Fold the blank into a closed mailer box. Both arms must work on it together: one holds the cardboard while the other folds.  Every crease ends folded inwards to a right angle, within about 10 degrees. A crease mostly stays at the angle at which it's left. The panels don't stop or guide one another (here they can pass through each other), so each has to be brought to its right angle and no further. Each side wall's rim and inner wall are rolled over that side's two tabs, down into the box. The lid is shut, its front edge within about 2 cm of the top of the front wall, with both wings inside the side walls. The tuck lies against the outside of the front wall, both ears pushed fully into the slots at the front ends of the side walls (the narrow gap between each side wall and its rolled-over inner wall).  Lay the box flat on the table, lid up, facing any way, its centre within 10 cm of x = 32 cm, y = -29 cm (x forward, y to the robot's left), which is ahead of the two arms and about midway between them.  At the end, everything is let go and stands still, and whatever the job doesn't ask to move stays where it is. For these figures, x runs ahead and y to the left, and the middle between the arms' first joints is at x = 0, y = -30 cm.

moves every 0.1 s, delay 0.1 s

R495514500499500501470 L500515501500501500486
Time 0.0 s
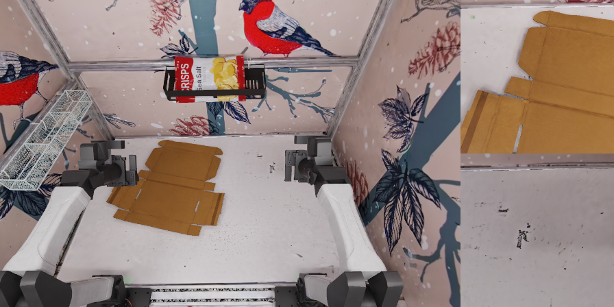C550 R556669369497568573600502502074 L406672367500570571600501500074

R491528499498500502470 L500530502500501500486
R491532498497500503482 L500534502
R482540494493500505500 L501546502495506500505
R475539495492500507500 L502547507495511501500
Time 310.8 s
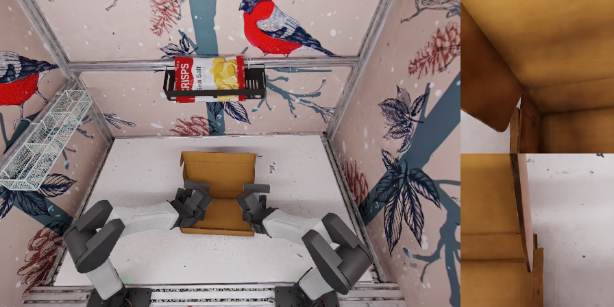C550 R519720357502571570600502495032 L453718362483566574594533493073

L499501497
L499501497
L499501498
L499501498
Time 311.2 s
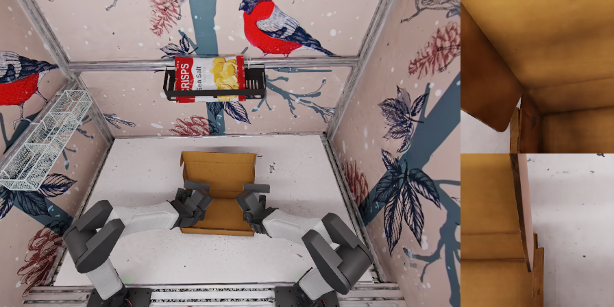C550 R519720357502571570600502495030 L453718362483566574594533493073

L499501498
L499501497
L499501497
L499501497
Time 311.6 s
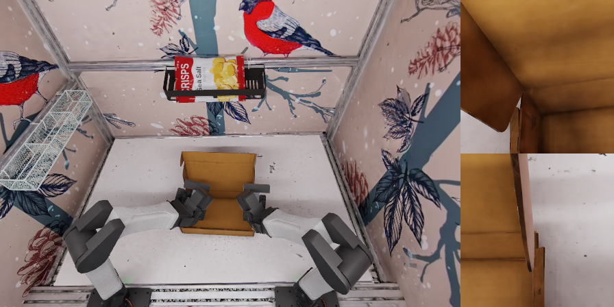C550 R519720357501571570600502496030 L453718362483566574594533493073

L499501498
L498501498
L498501498
L499501497
R499494498 L499501497
R499490497 L499501497
R499479495 L499501498
R498467495 L499501497
R497452502503501501500 L499501497
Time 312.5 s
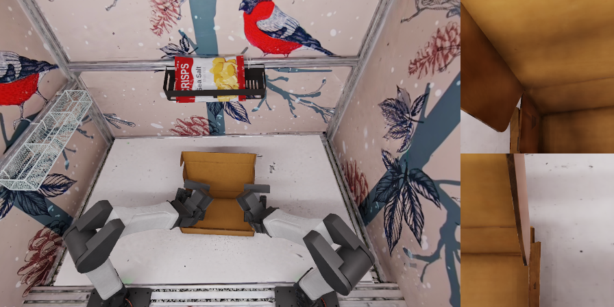C550 R520720356502573568600500496030 L453718362483566574594533493073

R497446507 L499501497
R499446514 L499501498
R503449519 L499501498
R504457522498500498500 L499501498
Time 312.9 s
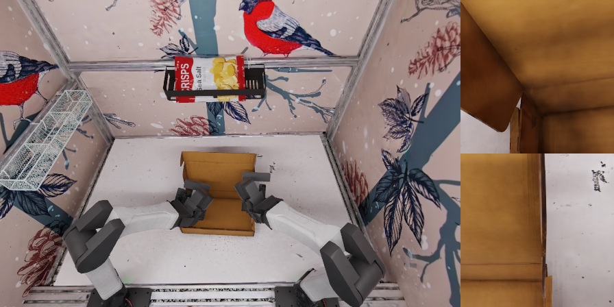C550 R517704360500570572600504496030 L453718362483566574594533493073

R504465523496500497500 L499501497
R501481518495499496500 L499501497
R499492514494498496500 L499501498
R498500507494498496500 L498501498
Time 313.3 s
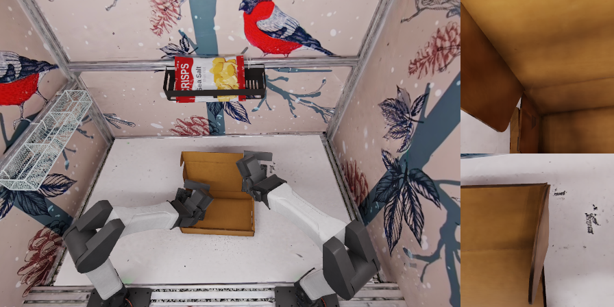C550 R517688371501567574600505494030 L453718362483566574594533493073

R496501506495498497500 L499501498
R495501503496499498500 L499501497
R494501501497499499500 L499501497
R495500499 L499501498
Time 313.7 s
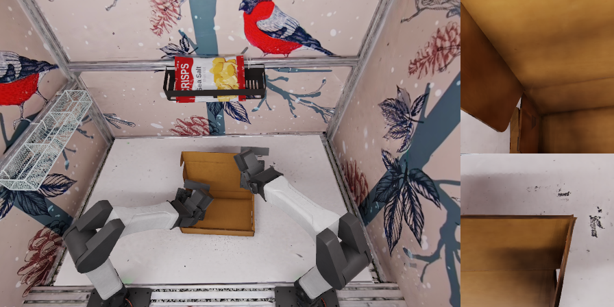C550 R516688373501570572600503495030 L453718362483566574594533493073

R495499499 L499501498
R496497499 L499501498
R497496500 L499501497
R501490501 L499501497
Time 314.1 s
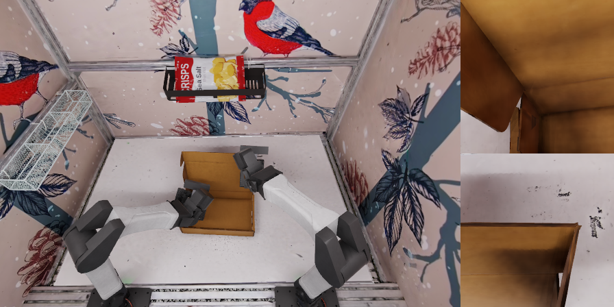C550 R516687374502570571600503495030 L453718362483566574594533493073

R504485502 L499501497
R506476504 L499501498
R510469506 L499501498
R509466507 L499501498
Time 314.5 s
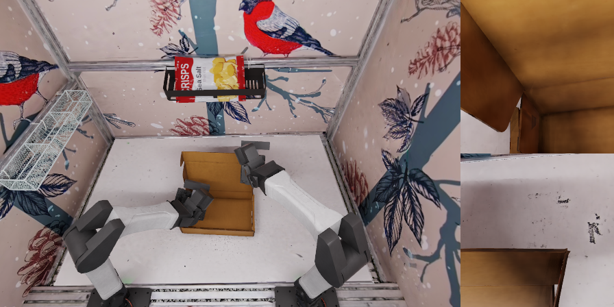C550 R516681375501570571600504495030 L453718362483566574594533493073

R507468506497499498500 L499501497
R505478503496499497500 L499501497
R504487500495499497500 L499501498
R504496496494499497500 L499501498
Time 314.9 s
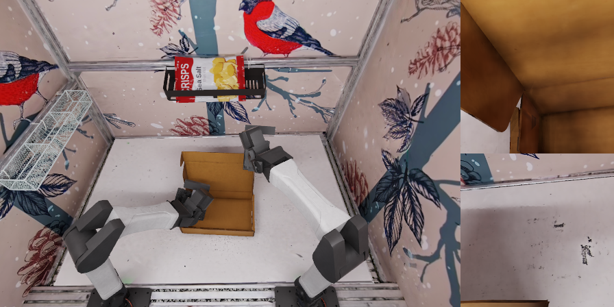C550 R518668380501568574600505495030 L453718362483566574594533493073

R503500496494499497500 L499501498
R502503496495499497500 L499501497
R501503497496499498500 L499501497
R500504497497500498500 L499501497
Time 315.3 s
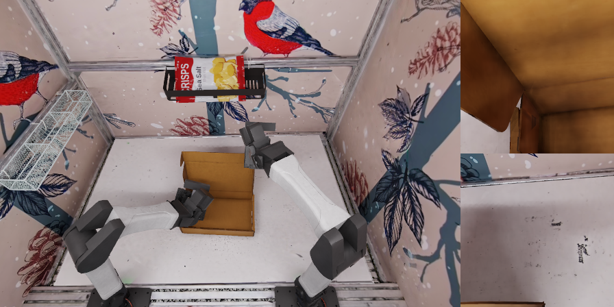C550 R519666379501570572600503495030 L453718362483566574594533493073

R500503498 L499501498
R499502499 L499501498
L499501498
R498501500 L499501497
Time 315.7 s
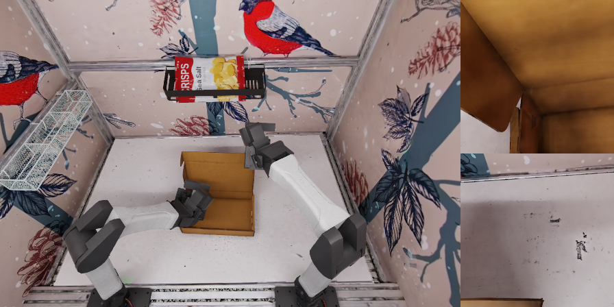C550 R519667379502571571600502495030 L453718362483566574594533493073

L499501497
L499501498
L499501498
L499501498
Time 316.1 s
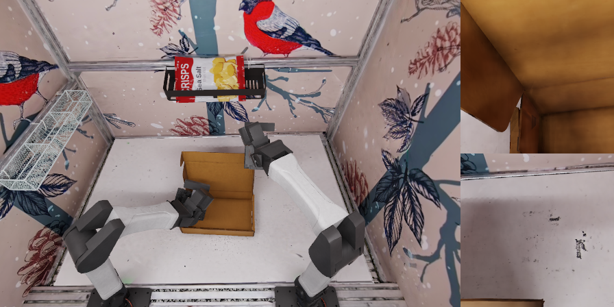C550 R519667379502572570600501495030 L453718362483566574594533493073

R503499498 L499501497
R505499496 L499501498
R505499496 L499501498
R506500494 L499501498
R508500493 L499501497
R510500493 L499501497
R511500493 L499501498
R511499493 L499501498
R509498493 L499501498
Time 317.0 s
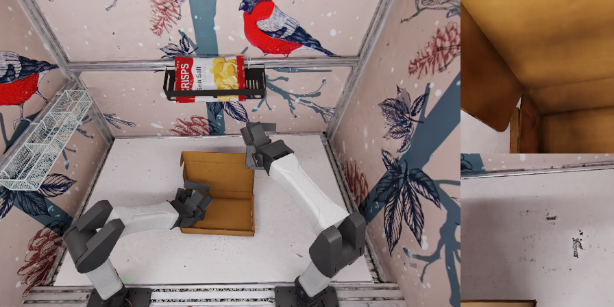C550 R521667379503572569600501494030 L453718362483566574594533493073

R508498493 L499501497
R507498493 L499501497
R506499493 L499501498
R506499494 L499501498
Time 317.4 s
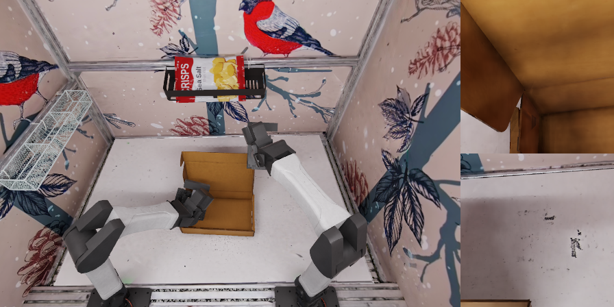C550 R522667379503572569600501494030 L453718362483566574594533493073

R506499494 L499501498
R505497496 L499501497
R502497499 L499501498
R500498501 L499501497
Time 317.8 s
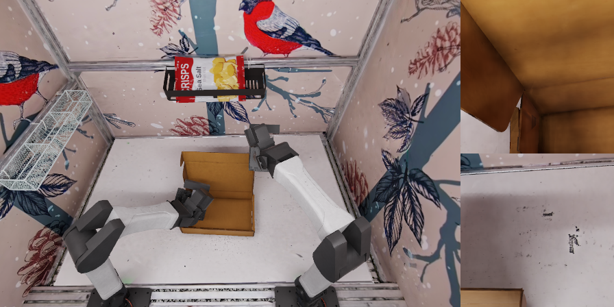C550 R523667376503572569600501495030 L453718362483566574594533493073

R499499502 L499501498
R498500503 L499501497
R498500503 L499501498
R499500503 L499501497
R499500502 L499501498
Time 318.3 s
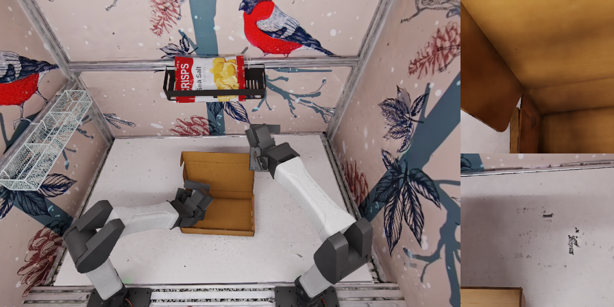C550 R523667377502572570600501495030 L453718362483566574594532493073

L499501498
L499501498
L499501497
R497500499 L499500496
R494500498 L499499495
R493495492 L499496493
R494490485 L499493492
R492482479501496498500 L499486490
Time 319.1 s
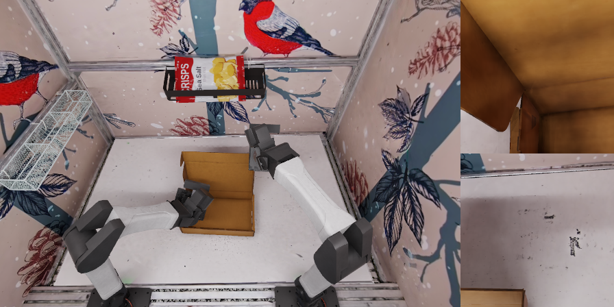C550 R522667377501571570600502496030 L453718362483566573594532493073

R493475475501494495500 L499477489
R492470477502490491500 L500465488
R491468481503487488500 L502453490
R490471487503484485526 L502444496504500497500
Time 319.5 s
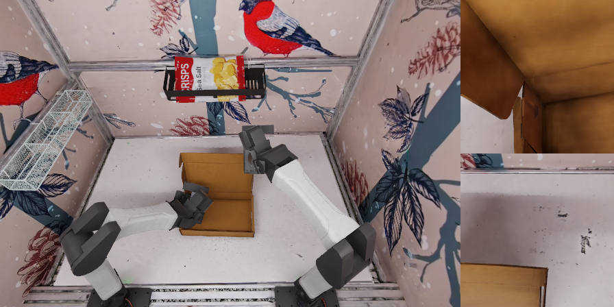C550 R517662372496570571600500505030 L451717357480570568593536490073

R490476490503483483526 L504436504508500493500
R488481496502482481515 L499437510509499489500
R485488500501481480500 L494442512507498487500
R483495505501480478500 L487450515503498485500
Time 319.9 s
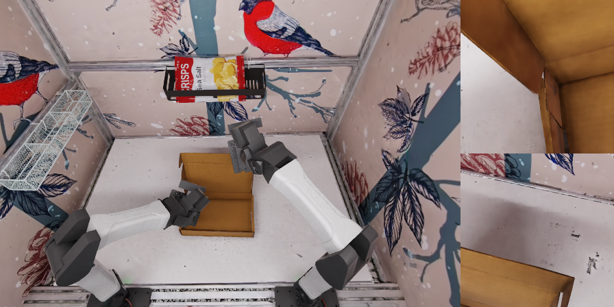C550 R511652370489566574597489524056 L447709351479573565592538486073

R484499507500480477500 L482454518500498484500
R484499508501479477500 L482459520497499482495
R483498510502478478500 L484461521496501480495
R483499510502477478500 L486465524495502479492
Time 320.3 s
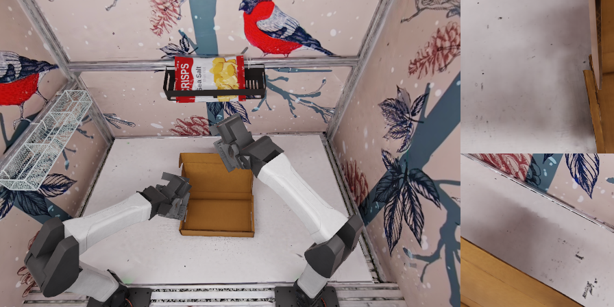C550 R504651373485565574586473542056 L437704351483583553596527489069

R482501511501476479500 L486468525495503478492
R482503512501476479500 L489471528495504478492
R482506511501475480500 L490475529494505479492
R483508510500475480500 L493481532493505480492
